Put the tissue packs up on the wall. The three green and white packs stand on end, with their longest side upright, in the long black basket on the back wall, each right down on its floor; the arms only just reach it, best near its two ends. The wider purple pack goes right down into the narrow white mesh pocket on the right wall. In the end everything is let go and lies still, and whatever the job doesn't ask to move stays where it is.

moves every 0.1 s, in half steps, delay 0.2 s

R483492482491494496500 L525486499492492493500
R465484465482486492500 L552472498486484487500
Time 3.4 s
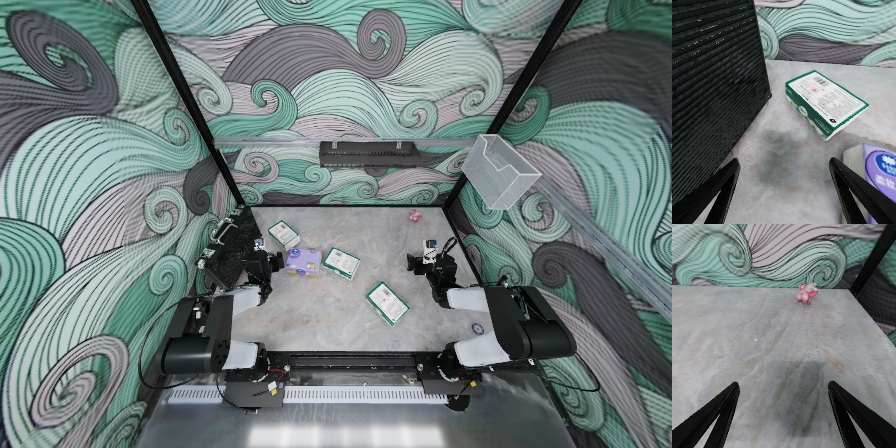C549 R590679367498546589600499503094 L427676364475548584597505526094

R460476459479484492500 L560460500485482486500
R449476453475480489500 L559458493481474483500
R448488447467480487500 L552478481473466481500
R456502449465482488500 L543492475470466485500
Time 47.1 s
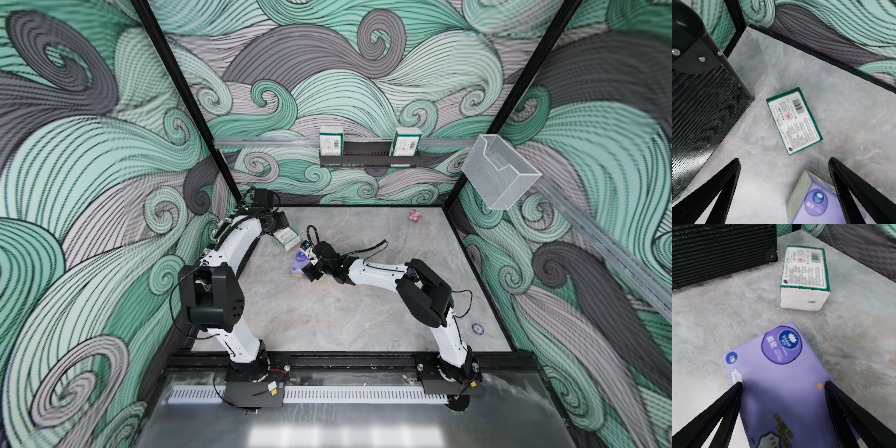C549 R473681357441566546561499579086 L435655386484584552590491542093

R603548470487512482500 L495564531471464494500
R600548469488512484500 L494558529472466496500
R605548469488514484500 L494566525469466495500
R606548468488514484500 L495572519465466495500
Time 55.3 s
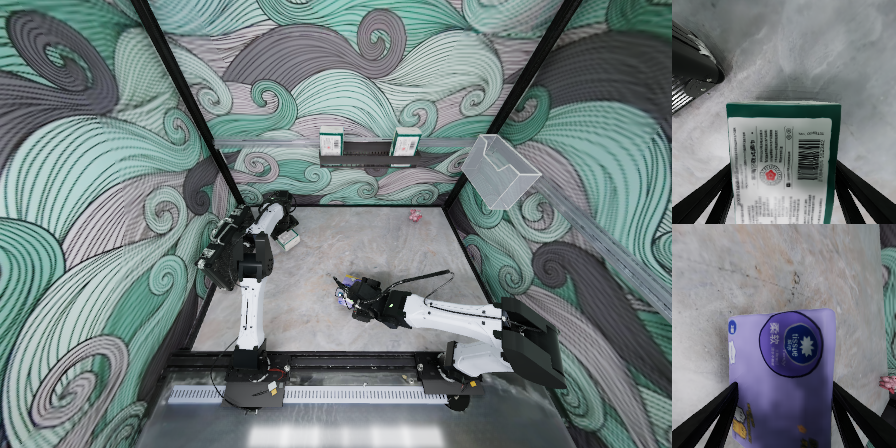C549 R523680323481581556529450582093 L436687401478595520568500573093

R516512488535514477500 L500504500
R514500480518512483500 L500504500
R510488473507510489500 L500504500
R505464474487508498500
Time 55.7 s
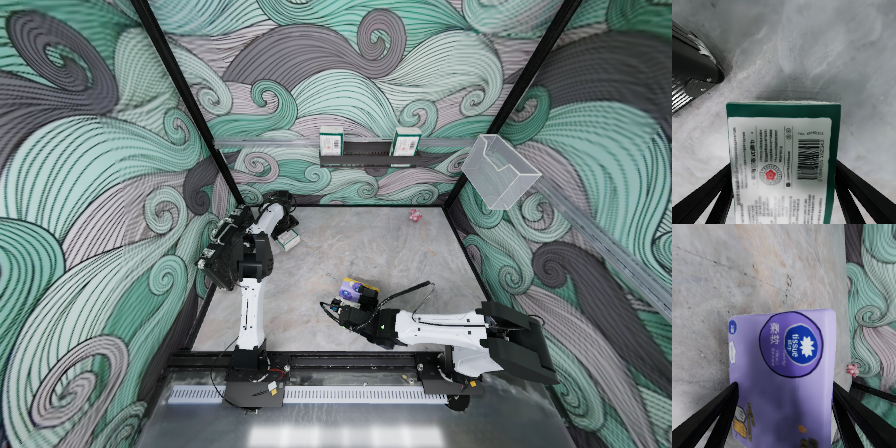C549 R522681320489568572526432569093 L436687401478595520568500573093

R501444478474506506500 L500504500
R494430482462506511500 L500504500
R489424485457506514500
R477448497453508507500 L500504500
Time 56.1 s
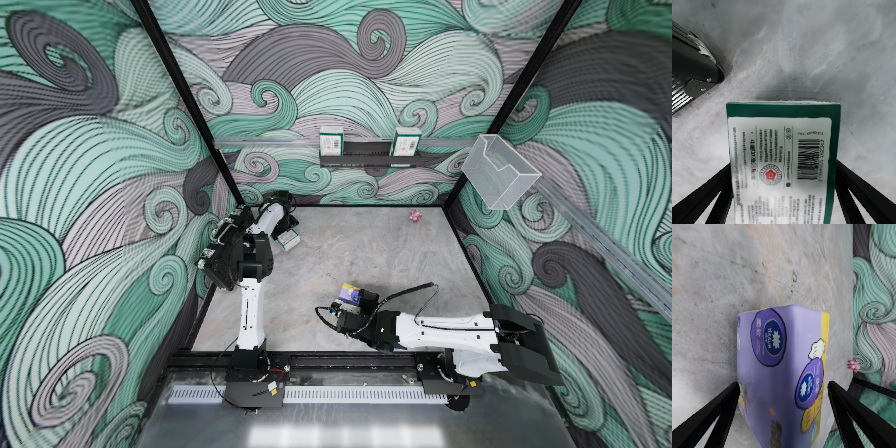C549 R522676315491574566526438574093 L436687401478595520568500573093

R473472504448508498500
R463490512447508492500
R460504514445508488500
R462508511448506486500
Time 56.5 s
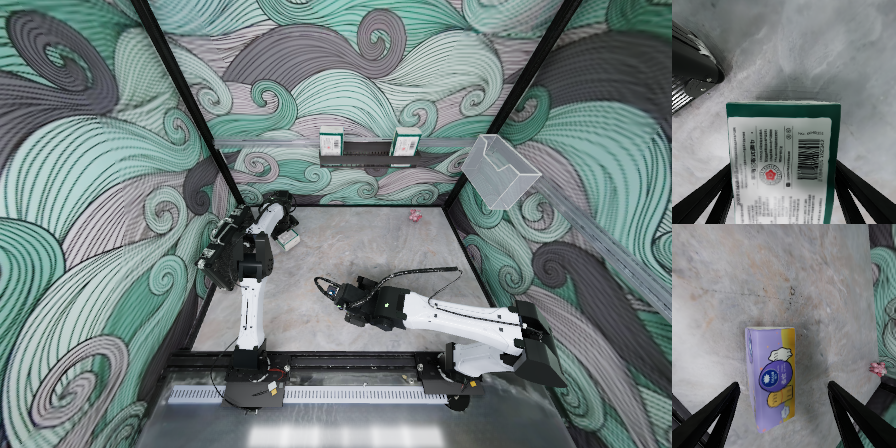C549 R517664317486587548535459584093 L436687401478595520568500573093

R467506508453506488500
R474506503461504488500
R489510497472502488500
R492510498478502490500
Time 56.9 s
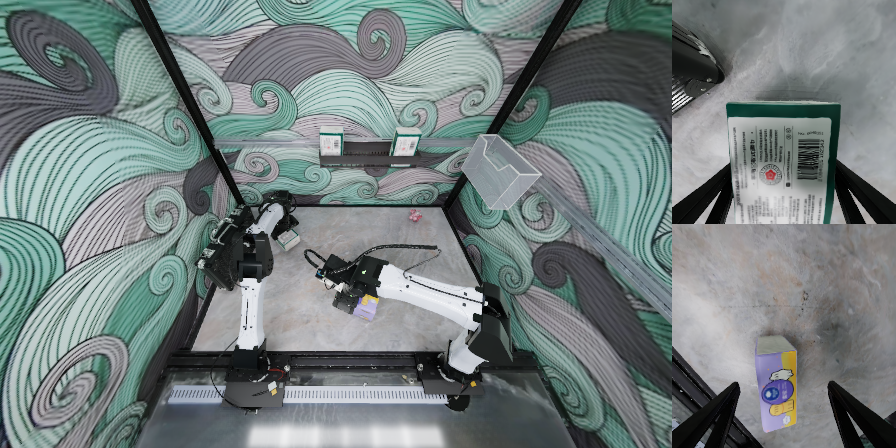C549 R510663321490596526539480590093 L436687401478595520568500573093

R493510500481502491500 L500504500
R486508508483502491500 L499504498
R485508514483502491500 L499504498
R486510513483502491500 L499504498
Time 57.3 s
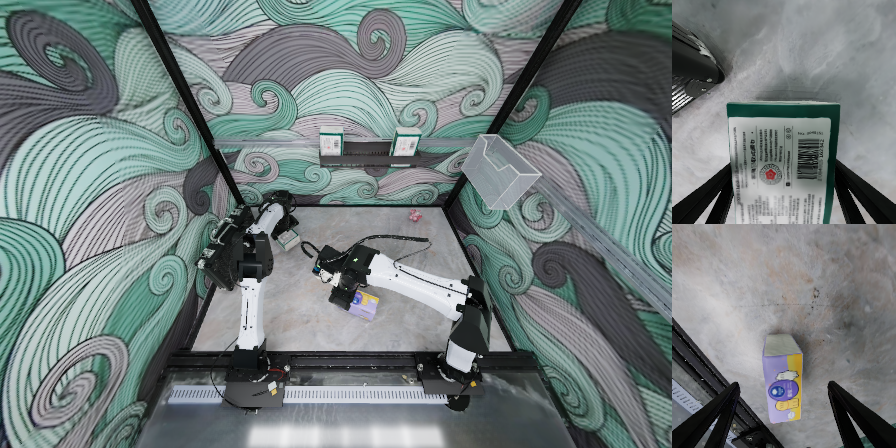C549 R508662321493599514540490591093 L436687401478595520568500573093

R485510511483502491500 L499506498
R492512507488500491500 L499504498
R498514504490498492500 L499504498
R501516502495498491500 L499504498
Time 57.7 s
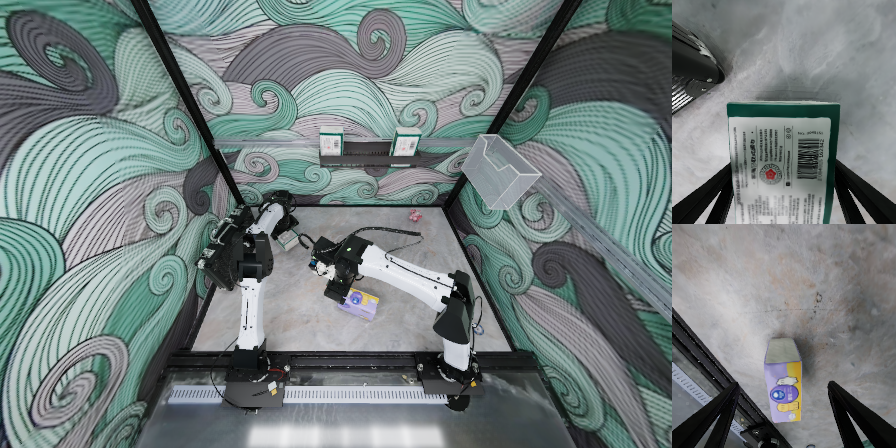C549 R504661323493600506542497591093 L436687401478595520568500573093

R499516505499498494500 L499504498
R496516509 L499504498
R496516509 L499504498
R496514509 L499504498
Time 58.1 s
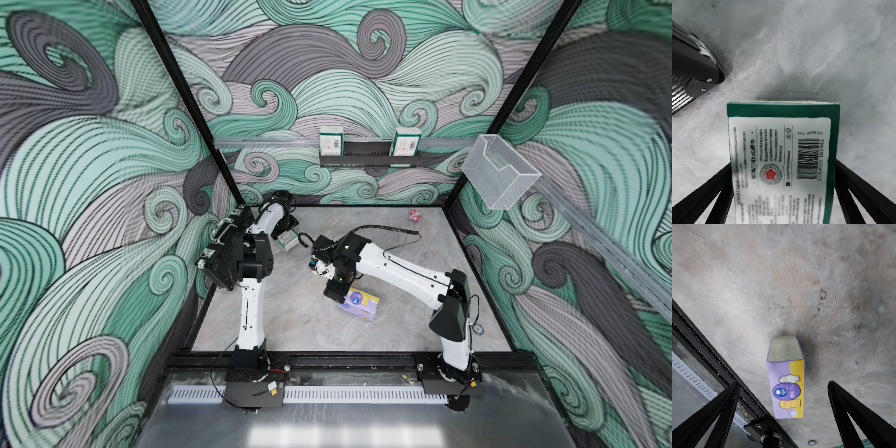C549 R505661322494600503542500591093 L436687401478595520568500573093

R498508508 L499504498
R500500507 L499504498
R500498504 L499504498
R500498504 L499504498
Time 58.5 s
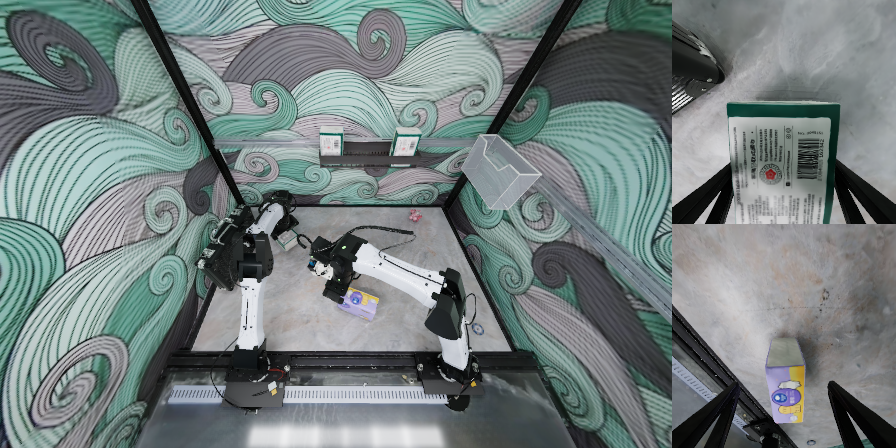C549 R504663322496600502542500591093 L436687401478595520568500573093

L499504498
L499504498
L499504498
L501504497
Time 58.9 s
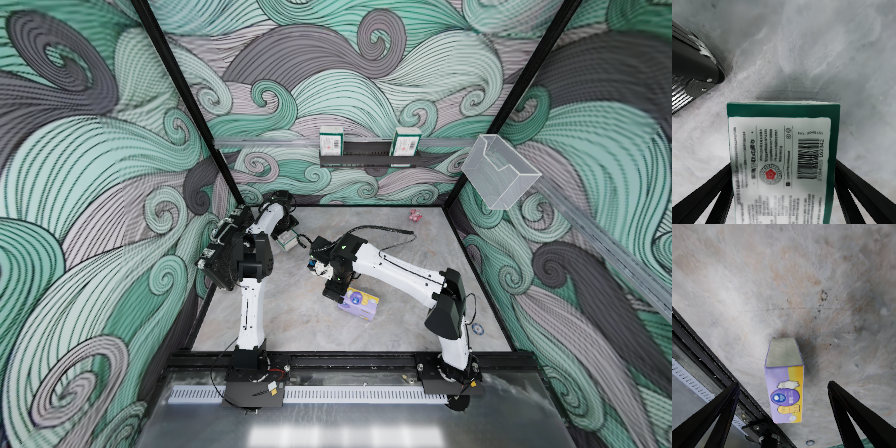C549 R504663323496600503541499591093 L436687401478595520568500573093

L501504497
R507516496500496500500 L499506498
R515534489500490500500 L500508500
R515546489499490498500 L500506500
R509536492501494502500 L500504500
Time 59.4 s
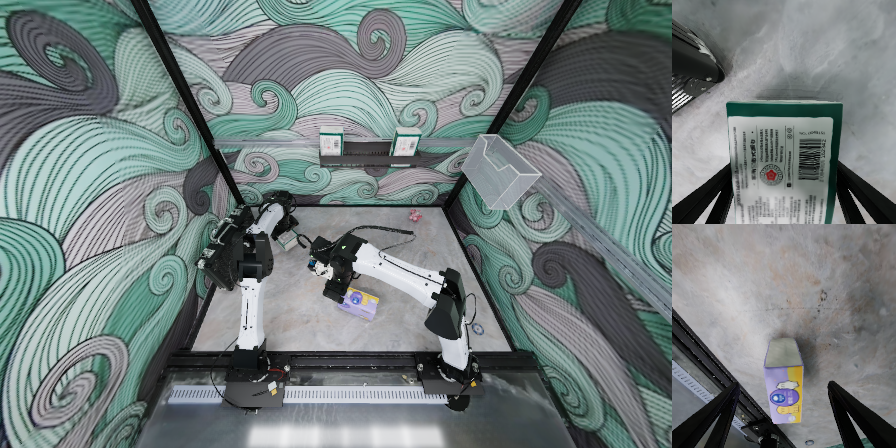C549 R504665323497600503541499591093 L436687401478596520568500573093

R496508500505496509500
R494504501506498510500
R496504500505498509500
R499504498504498507500
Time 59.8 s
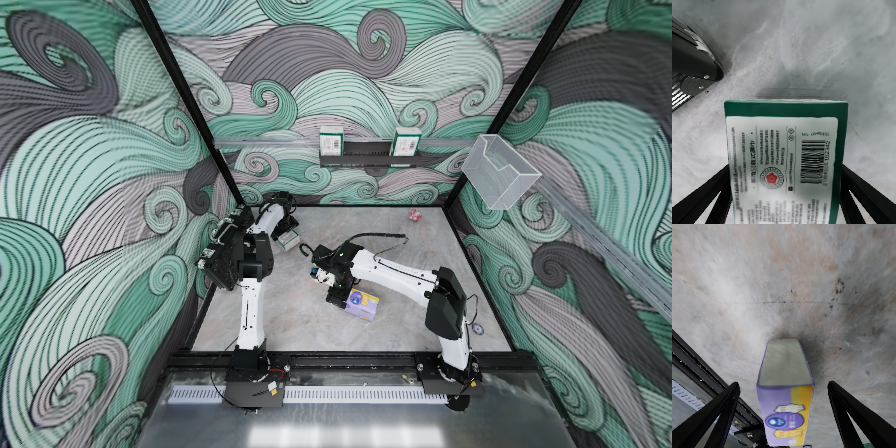C549 R506673322500600501538499593093 L436688400478596519568501573093

R499498498504498507500
R499498498504500507500
R501500497503500505500
R501500497
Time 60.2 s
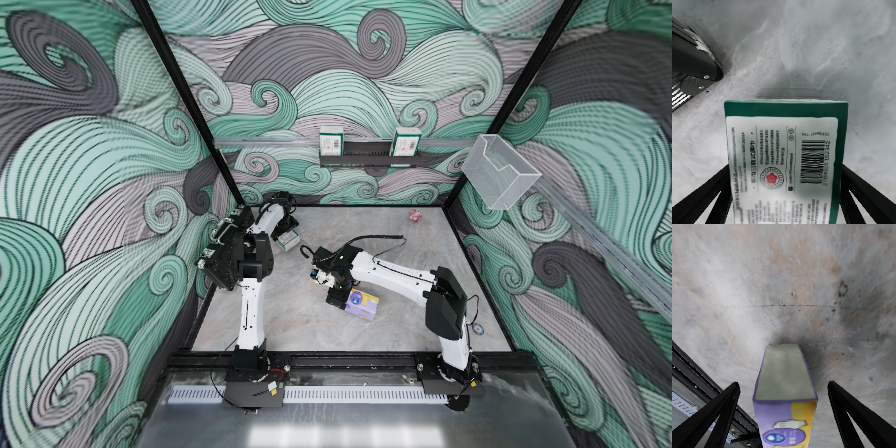C549 R506676322498600502537499593093 L436688400478596519568501573093

R501502497
R502498496
R504496495
R504492495
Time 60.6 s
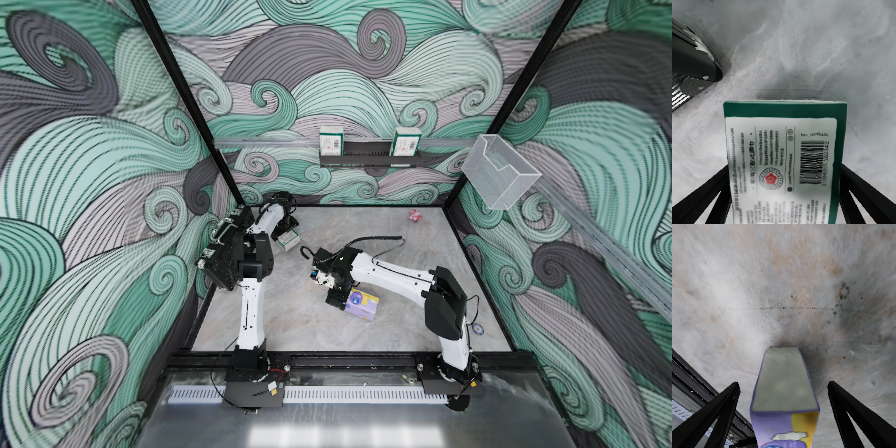C549 R506678322498600502537499593093 L436688400478596520568501573093

R504490495
R504490495
R506490494
R504488495
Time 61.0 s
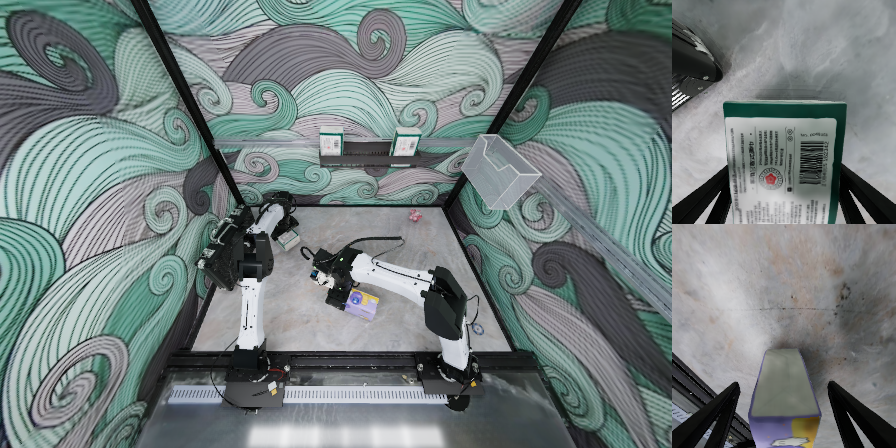C549 R506679322497600502537499593093 L436688400478596520568501573093

R501488497
R499492498
hold
hold
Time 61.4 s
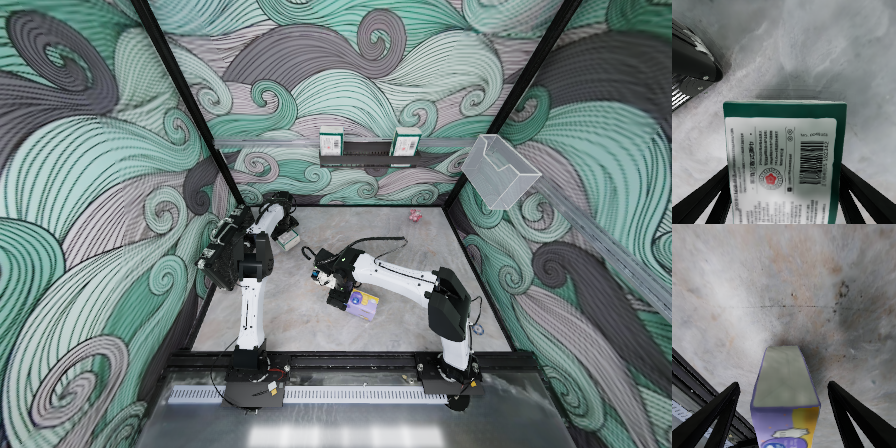C549 R506677322496600503537499593093 L436688400478596520568501573093

hold
hold
hold
R499502498498500501460 L500500500500500500460
R499502498498500501460 L500500500500500500460
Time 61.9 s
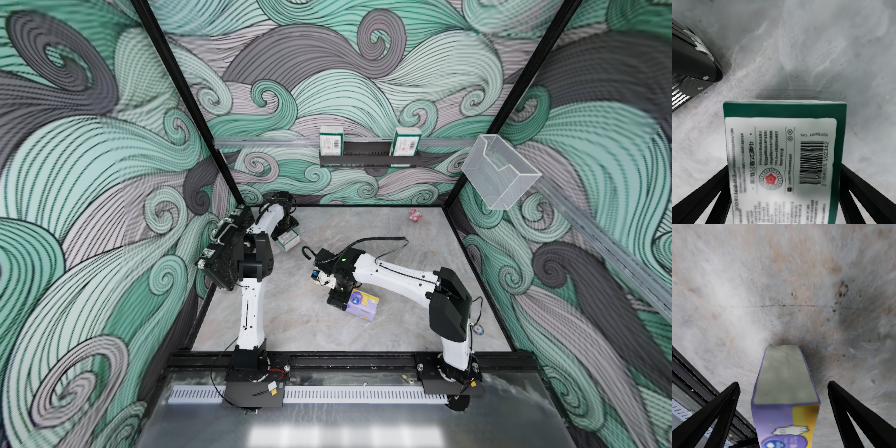C549 R506677322496600503537499593093 L436688400478596520568501573093

R505462501501502502460 L501460497503502501460
R510422506504502502460 L502422496504504500460
R538392522515510510460 L510386489519512501460
R563372537526518517460 L518356487535518500490
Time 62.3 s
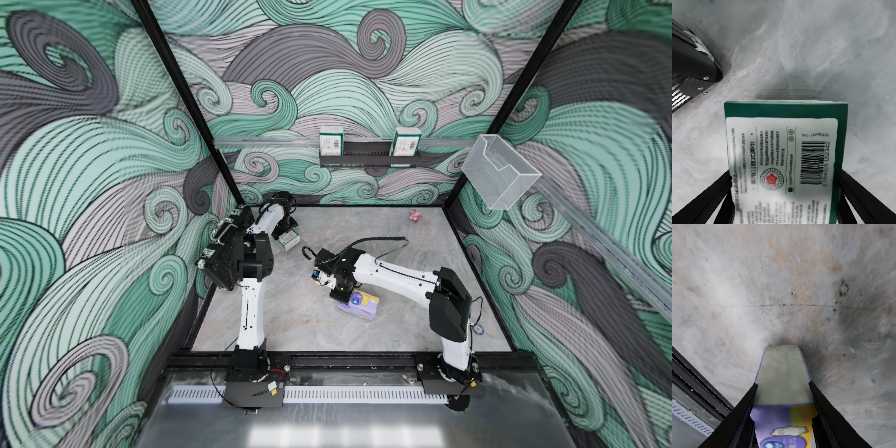C549 R507676322497600503537499593050 L436688400478596519568501573081

R597376547534526522460 L524344486549526501490
R607394553537530520490 L534334503561530501490
R605412557536530518490 L539344519568532502490
R593416564539530519490 L540356525567532503490
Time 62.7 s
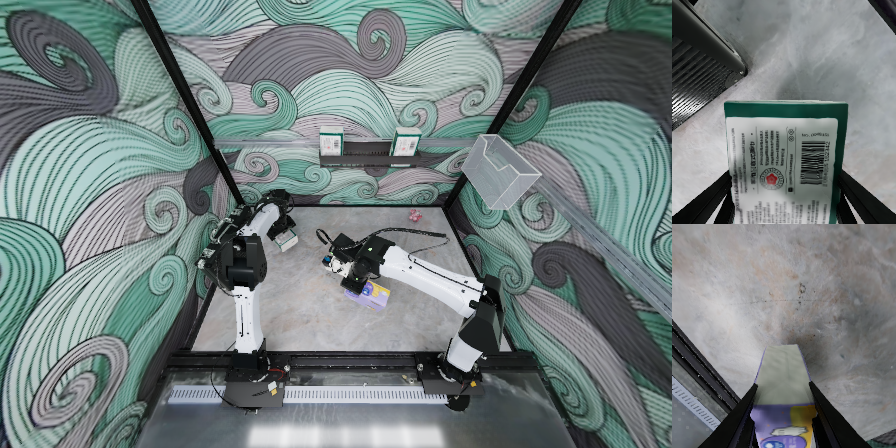C549 R517657326487598515546492589050 L437675393478594527573497568081

R588414567541528522490 L540366525565532504490
R589410569544528523490 L541362527566532506490
R587404570546526524490 L541356527569532506490
R585402571546526524490 L543348526571532507490
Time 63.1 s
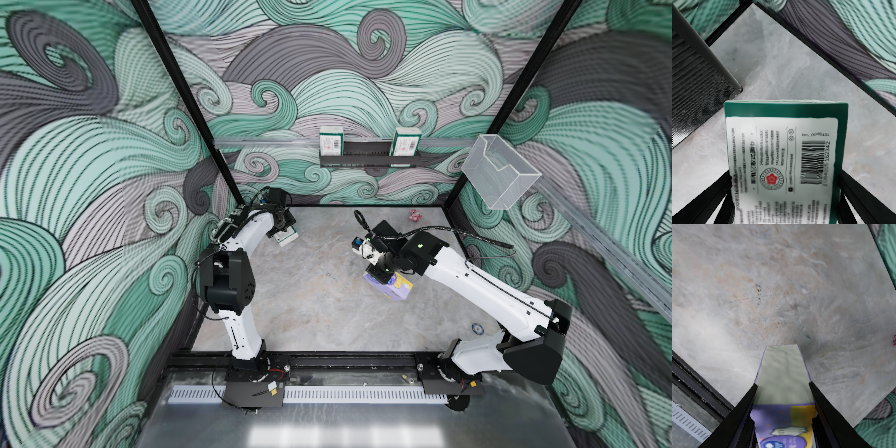C549 R535644333482592535561483577050 L440661391482584551581484556081

R584402572546526524490 L542344529572530509490
R585400573545524522490 L542342529572528509490
R584398572546524524490 L543340530575528509490
R581394571548522523490 L544340528575528509490
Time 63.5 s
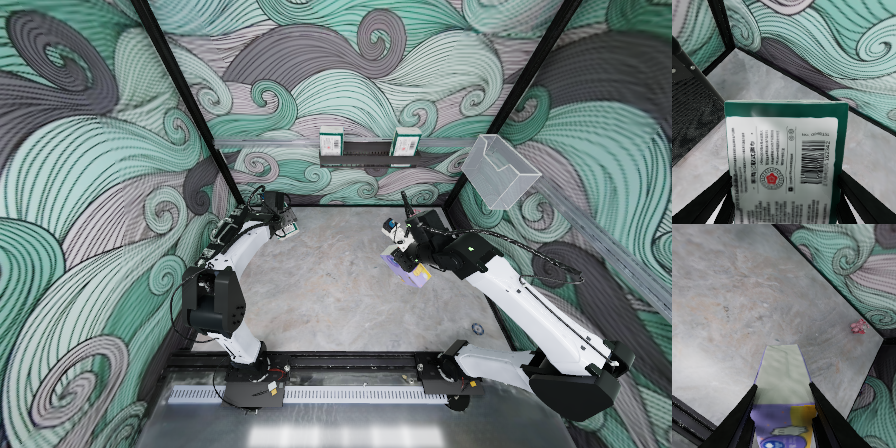C549 R552630342479580556576477561050 L444648391486569571588476540081

R578392570549520525490 L545338525576526511490
R543416554539510519490 L536358523562520508490
R544412555540510521490 L537354520565518508490
R551404560543510521490 L536350518568518509490
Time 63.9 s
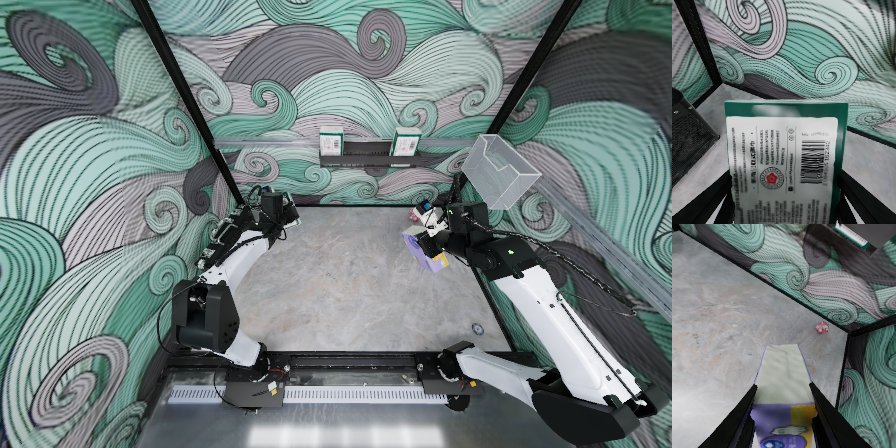C549 R569618350484566573587475542050 L449637393491549586593474524081

R574388568549516525490 L541342515573520510490
R553400555543512519490 L534354510562516508490
R545388553548508518490 L536344509565514508490
R551374556552510521490 L536340507571514510490
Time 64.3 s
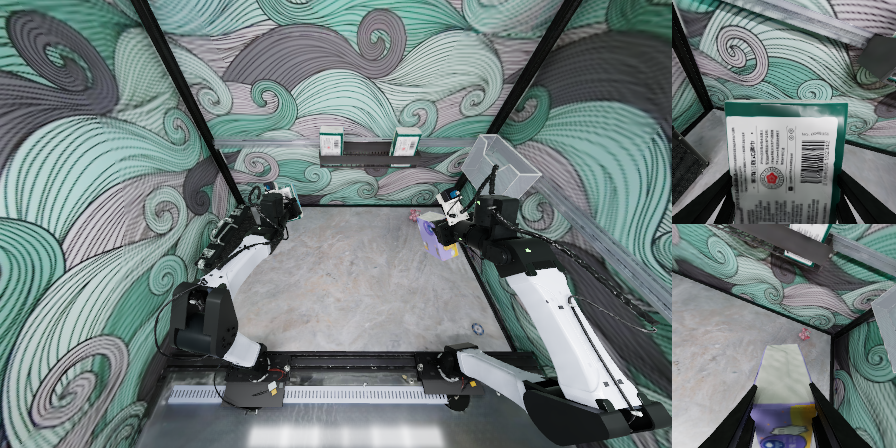C549 R582610357489555583594478528050 L452629396495532595596475514081

R577358564556518525490 L542334508577514513490
R557376555548514518490 L533360504563512509490
R554376557551512519490 L534362506563512509490
R549384552547510517490 L534378506559510510490
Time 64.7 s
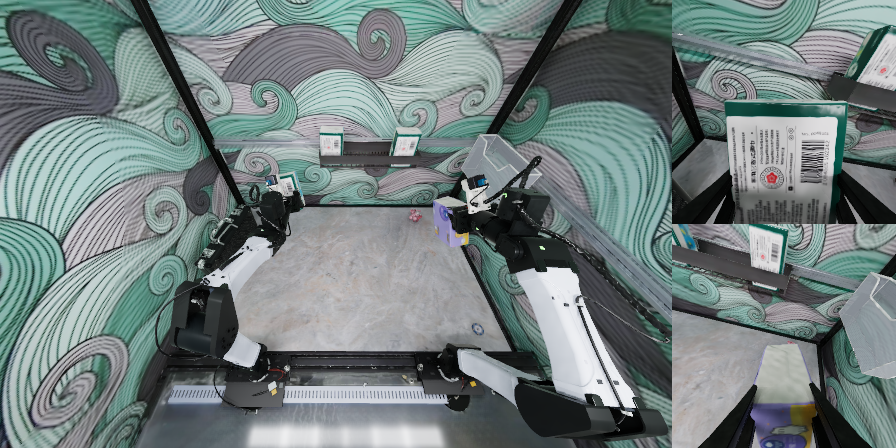C549 R593600363494541591597483514050 L456616399498510599598479504081

R559380554548512518490 L537380508559510510490
R564378550549514516490 L540376505561510509490
R538394538542508513490 L531378498554510505490
R539394535543508510490 L529368495557508506490
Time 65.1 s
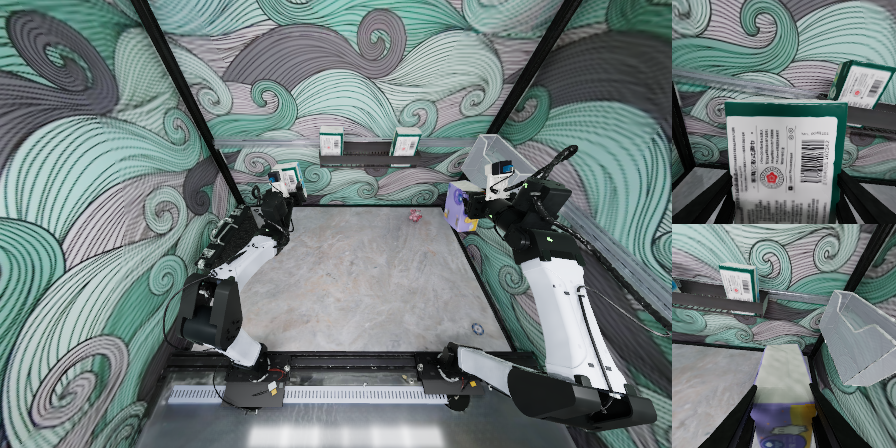C549 R603591369500529596599490503050 L459610402500494600599484499081

R545390537544510511490 L529364495559508505490
R558382540547512512490 L535364496562508508490
R547396533540510509490 L532384491552508506490
R524416521533504504490 L534378491558506508490
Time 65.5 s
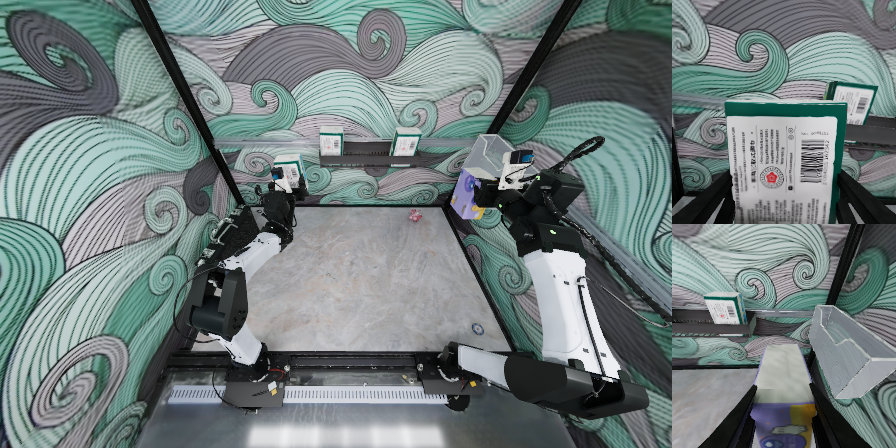C549 R611583374506518598600496495050 L461602405501479598599487496081

R506432510526500501490 L537366497565504508490
R500438507522500499490 L542354513572502509490
R500440507522498499490 L543358519573502510490
R501442506521498497490 L535380505561502509490
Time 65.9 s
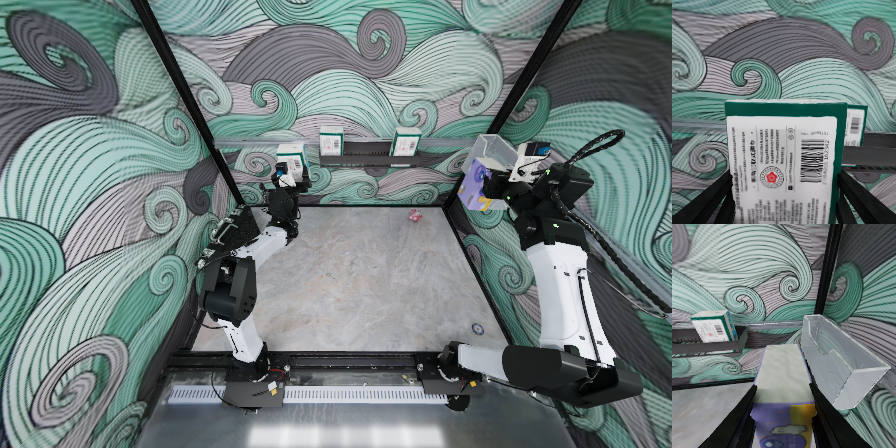C549 R616579377510512599600501490050 L464594410502462592600492495081

R500444507521500497490 L525400511548502507490
R499452505519498496490 L520414518538504506490
R500464504514500496490 L519420528533504504490
R499478503508500498490 L514442515524504505490
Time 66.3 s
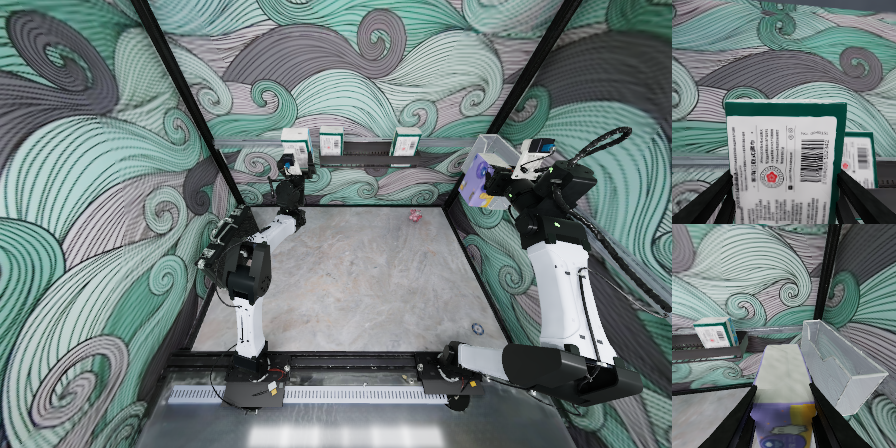C549 R616575377510507599600501490050 L468585419502444582600496495081

R499490503 L514458515516504507490
L512464516511504507490
R500504500 L510460517511504507490
R500506500 L506466515508504507490
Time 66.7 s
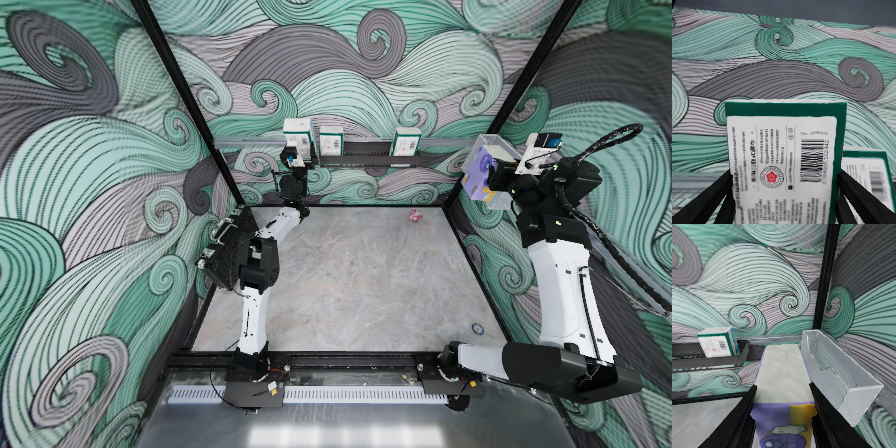C549 R616571378510502600600500490050 L470580425502437578600496494080

R500506500 L504470511508504507490
R500506500 L502470508508504507490
R500506500 L504470507510504506490
R500504500 L503470505509504504490
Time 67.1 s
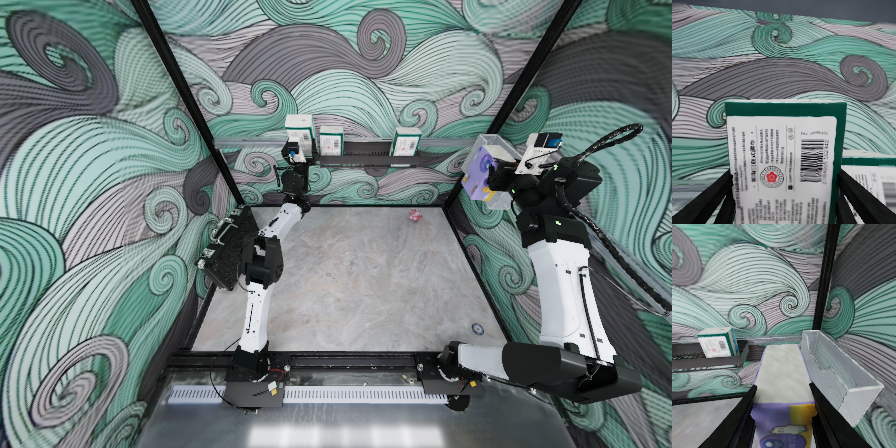C549 R616571378510502600600500490050 L470579429502437578600496494080

R500506500 L505470504509504504490
R500506500 L503470498509504504490
R500504500 L500470493509504504490
R500504500 L500468488509504504490
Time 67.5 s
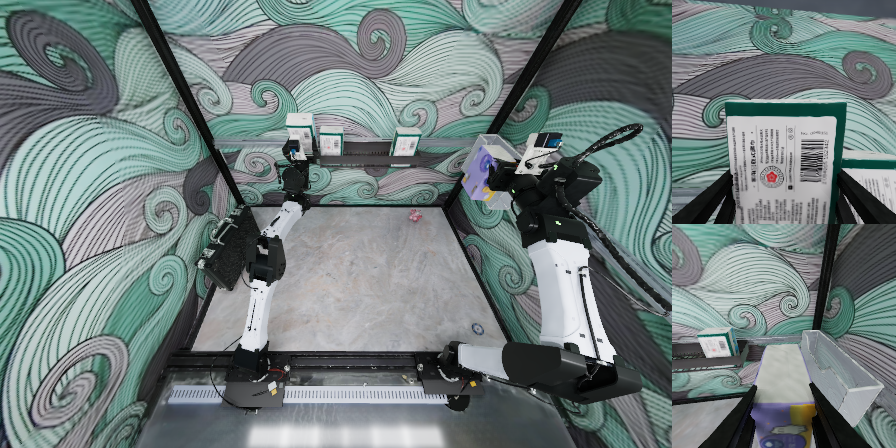C549 R616571378510502600600500490050 L471579433503437578600497494080

R500504500 L501466486512504505490
R500506500 L502464483512504505490
R500504500 L502466483512504505490
R500504500 L501470486511504503490
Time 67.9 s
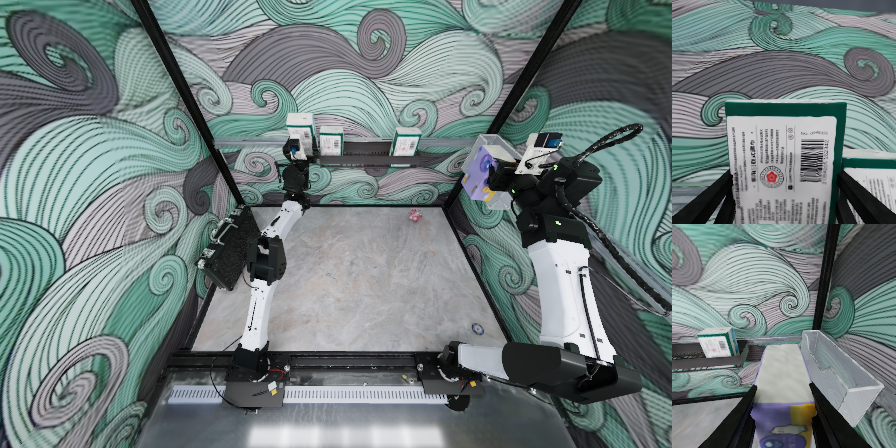C549 R616571378510502600600500490050 L471579434503438578600497494080

R500504500 L501476486510502501490
L500482488507502500490
L501496495
hold
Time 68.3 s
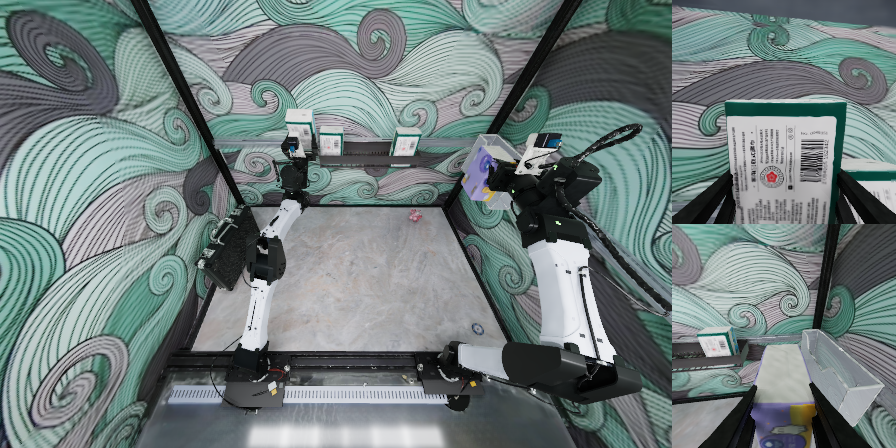C549 R616571378510502599600500490050 L471576432505435575600499492080

hold
hold
hold
L499504503
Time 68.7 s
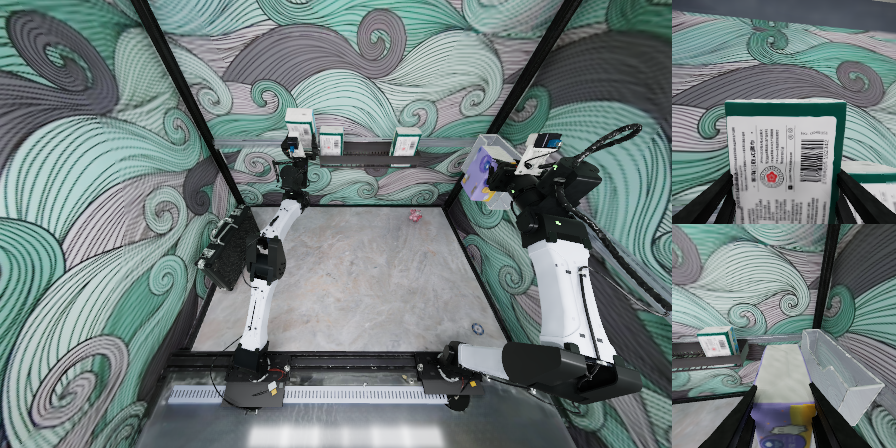C549 R616571378510502599600500490050 L471575431506434575600499492080

L499504503
L499504503
L499504503
L499504503
L499504503
R516488523512496500490 L514504501
R532476546525494499490 L529504502
R541468559531492498490 L538504501
R550462566537492499490 L549504501
R546450563543492498490 L558504501
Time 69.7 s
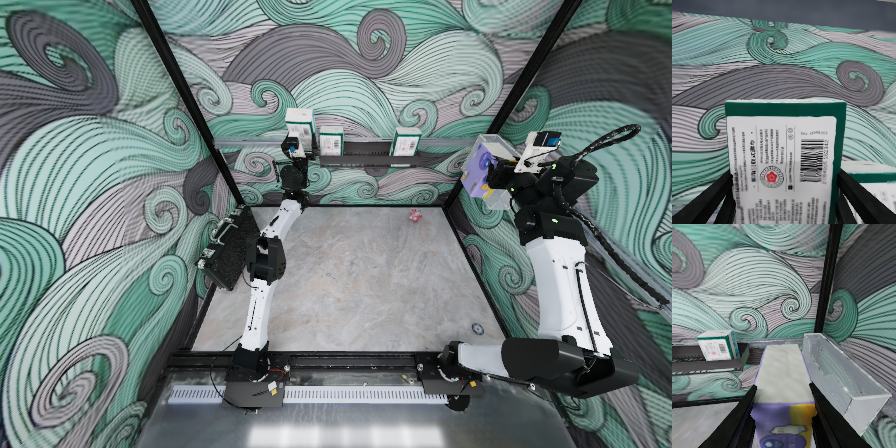C549 R618570381508498600600500492050 L471575432505434574600499492080

R538434554545490497490 L557500499
R542420547548490495490 L556500500497498499490
R547408540553490495490 L554500501
R547408533552492493490 L551502500
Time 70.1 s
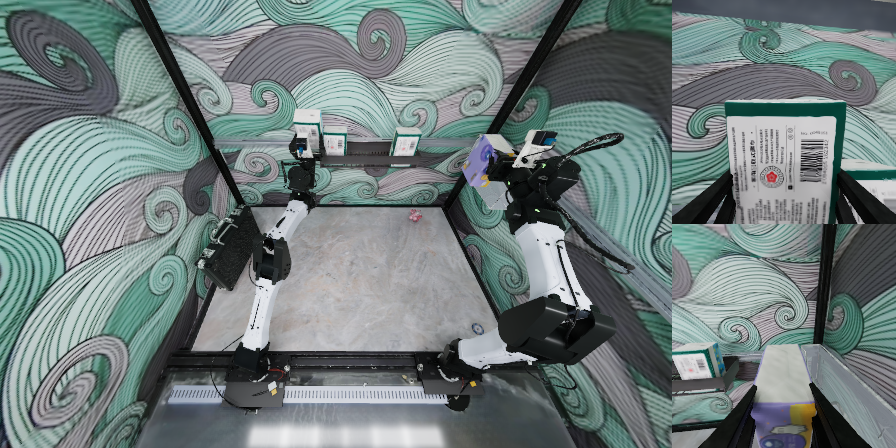C549 R626572395505486599600503495050 L478576432505433574600499492080

R558428517541494495490 L558504501
R571448503527494496490 L563506500493500500490
R559460491520496498490 L554506501493500500490
R566468487515496498490 L557512499491500501490
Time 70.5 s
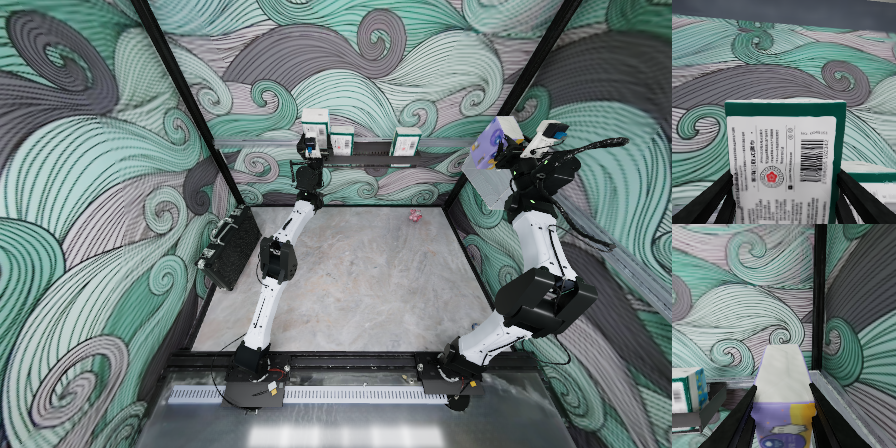C549 R635565402502468595600502498050 L485575431505433574600499493080

R567478491511496498490 L557514494494500501490
R555484496506496499490 L548514495
R547494498 L543516498494500501490
R542498496 L537512499491500501490
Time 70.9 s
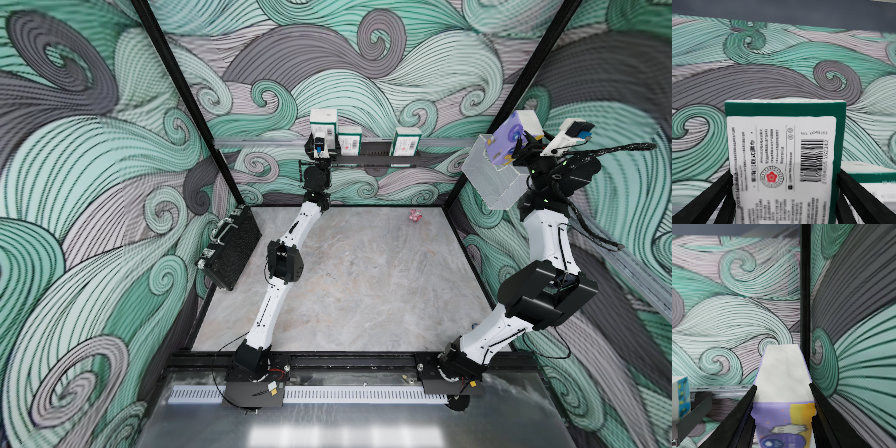C549 R646561401502462593600501499050 L492575430505434575600499493080

R530512496491498501490 L519514509487500501490
R520530495481498499490 L507518517484500500490
R515550494466498501490 L504534523479502500490
R509562492456500500490 L506546526477502500490
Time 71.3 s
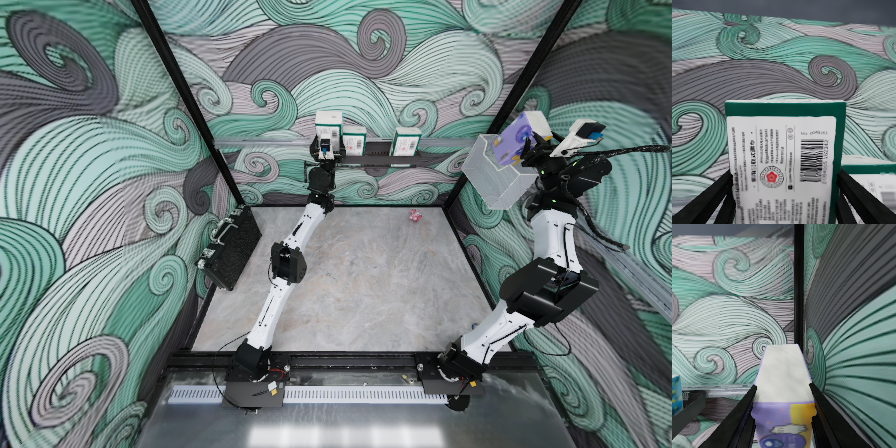C549 R652562401501464593600501500050 L495577431505436577600500493080

R504566486449500500490 L507544524472502500490
R495556480446500499490 L499510505475502496490
R492526475463500496490 L500510507474502495490
R493522472464500498490 L500518512471502494490
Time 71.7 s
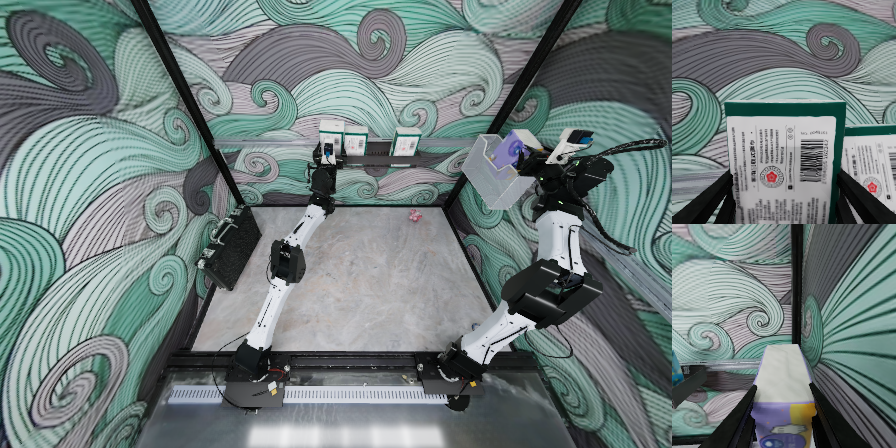C549 R654575403500484599600503500050 L497587436507445583600503493080

R497524474467500499490 L501526513469502495490
R496528477465498500490 L501534518467500496490
R497526483472498500490 L502534515470500497490
R499534491473498502490 L504532514475500496490
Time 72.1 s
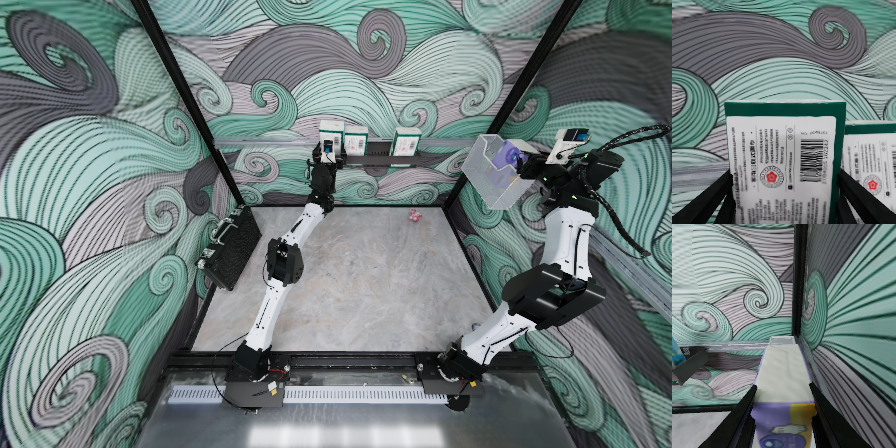C549 R653578400501501600600501499050 L497588436508453588600502492080

R503546498474498503490 L501530513479500496490
R503550501473498504490 L503530512482500497490
R503548501473498504490 L502528511482500497490
R502544499473498504490 L503528510484500496490
